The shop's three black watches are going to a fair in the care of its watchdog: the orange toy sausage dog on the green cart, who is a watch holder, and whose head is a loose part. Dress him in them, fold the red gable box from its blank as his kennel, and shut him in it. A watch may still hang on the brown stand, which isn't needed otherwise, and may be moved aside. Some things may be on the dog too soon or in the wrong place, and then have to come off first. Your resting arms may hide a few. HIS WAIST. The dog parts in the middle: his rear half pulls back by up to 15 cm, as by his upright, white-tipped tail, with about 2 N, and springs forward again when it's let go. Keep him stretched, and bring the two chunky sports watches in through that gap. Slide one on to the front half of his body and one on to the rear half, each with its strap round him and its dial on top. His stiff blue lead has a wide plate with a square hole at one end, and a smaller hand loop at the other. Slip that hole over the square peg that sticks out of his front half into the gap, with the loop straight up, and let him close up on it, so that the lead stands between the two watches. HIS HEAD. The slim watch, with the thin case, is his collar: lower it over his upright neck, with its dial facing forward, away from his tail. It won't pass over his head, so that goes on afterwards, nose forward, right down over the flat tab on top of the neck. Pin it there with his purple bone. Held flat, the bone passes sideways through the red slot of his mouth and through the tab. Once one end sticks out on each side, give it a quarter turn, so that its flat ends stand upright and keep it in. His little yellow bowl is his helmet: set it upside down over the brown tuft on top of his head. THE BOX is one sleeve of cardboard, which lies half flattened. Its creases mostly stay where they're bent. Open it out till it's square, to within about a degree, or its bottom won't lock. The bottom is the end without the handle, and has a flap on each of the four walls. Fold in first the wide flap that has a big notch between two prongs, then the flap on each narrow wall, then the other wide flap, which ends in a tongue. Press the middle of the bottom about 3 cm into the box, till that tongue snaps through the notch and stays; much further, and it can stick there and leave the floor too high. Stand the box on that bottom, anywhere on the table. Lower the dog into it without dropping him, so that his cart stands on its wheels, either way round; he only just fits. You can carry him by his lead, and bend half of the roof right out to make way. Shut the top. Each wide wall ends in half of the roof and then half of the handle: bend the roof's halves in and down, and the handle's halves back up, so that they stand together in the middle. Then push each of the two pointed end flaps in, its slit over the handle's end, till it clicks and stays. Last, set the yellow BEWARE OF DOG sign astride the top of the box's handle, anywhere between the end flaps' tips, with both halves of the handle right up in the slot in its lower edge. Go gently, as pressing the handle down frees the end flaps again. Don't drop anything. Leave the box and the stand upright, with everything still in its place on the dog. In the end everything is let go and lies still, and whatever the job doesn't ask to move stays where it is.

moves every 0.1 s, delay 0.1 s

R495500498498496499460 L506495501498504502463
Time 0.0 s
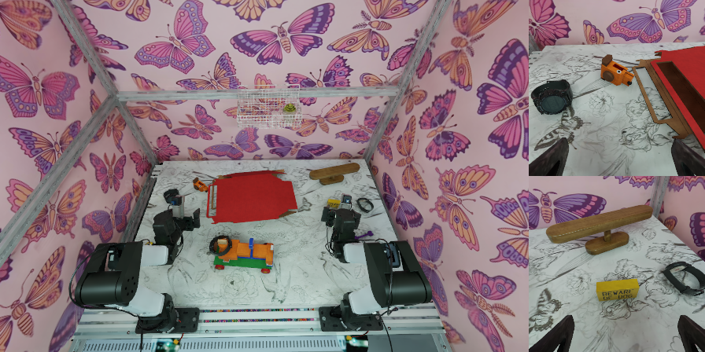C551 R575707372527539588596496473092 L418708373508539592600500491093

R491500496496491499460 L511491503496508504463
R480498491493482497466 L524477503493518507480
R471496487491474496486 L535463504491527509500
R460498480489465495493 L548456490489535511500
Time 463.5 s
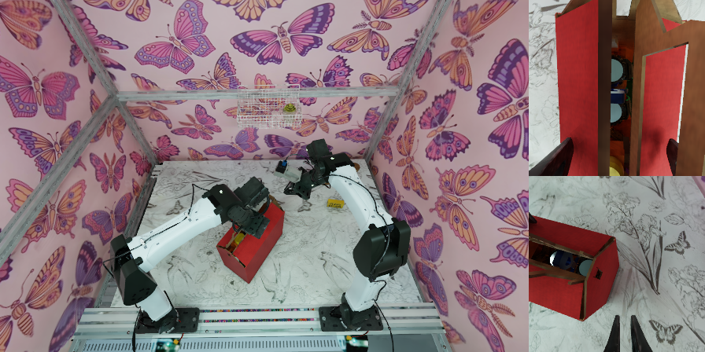C551 R516672367439577517528501596011 L488679339520594526583498444084

L502502503
L502502503
L502502503
L502502503
L502502503
L502502503
L502501503
L502501503
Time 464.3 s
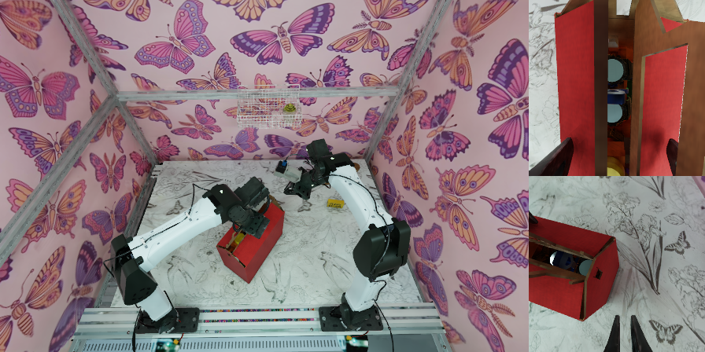C551 R516672367439577517528501596011 L488680339519595526583499444084

L502500502
L501499502
L501499502
L501499502
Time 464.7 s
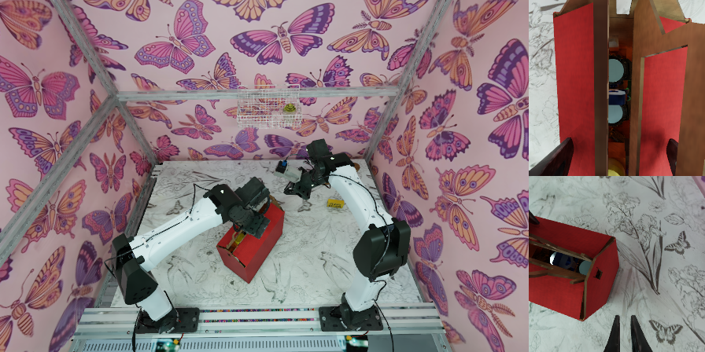C551 R516672367439577517528501596011 L488680339519595526583499444084

L502499502
L502499502
L501499502
L501499502
L501499502
L501499502
L502499502
L502499502
L501499502
L501500502500499500460
L501501502500499500460
L505501499500500498460
L506500496499501498464
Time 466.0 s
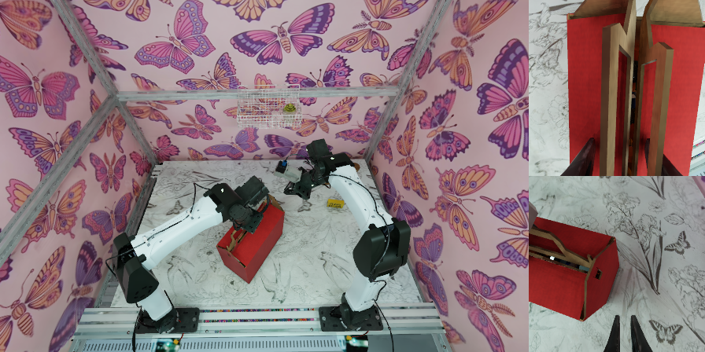C551 R516672367439577517528501596011 L486681342516595528584502446036

L505499495499501498473
L502500495499501499490
L499499496
L499499497
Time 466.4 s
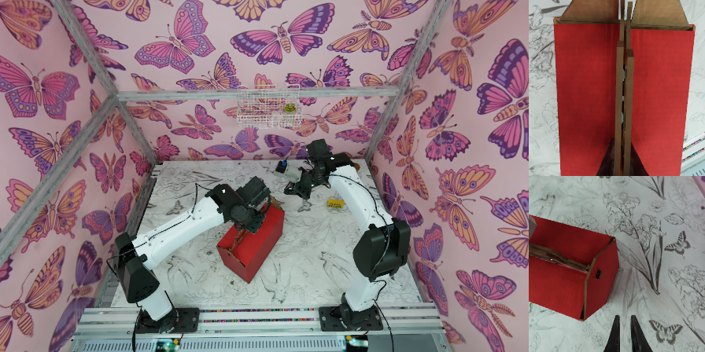C551 R516672367439577517528501596011 L488681341519594527583499444009

L499499496
L499499496
L499499496
L499499496
L499499497
L499499497
L499499497
L499499497
L499499497
L499499497
L499499497
L499500497
L499499497
L498499498
L498498498
L498499498
L499499497
L499498497
L499498498
L498498498
L498498498
L498498498
L498498498
L499498498
L499498497
R493505501500498500489 L499499497500500500508
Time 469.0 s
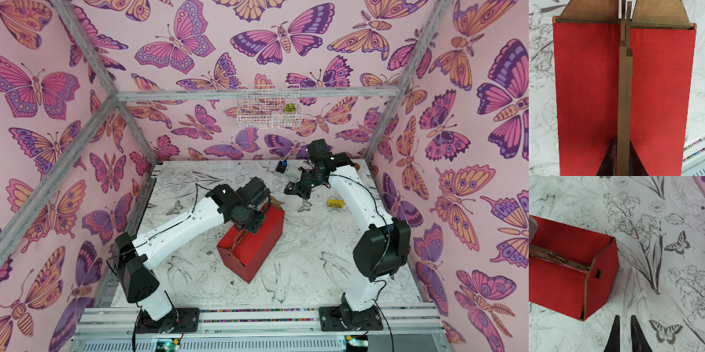C551 R516672367439577517528501596011 L488681341519595527583499444009

R487509503500497500489 L498500498500500500508
R483512505500496500500 L498500498500500500505
R481516507500496500500 L499500499
R487516508
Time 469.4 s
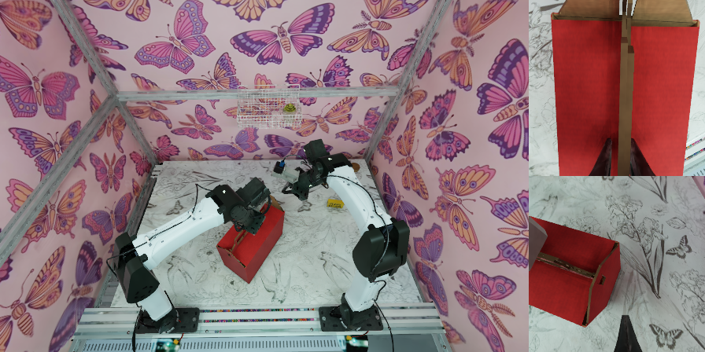C551 R513672367438577516524500597000 L488682341518595527583499444017

R492515508
R496512507
R497511505
R497511505 L499491499503499498500
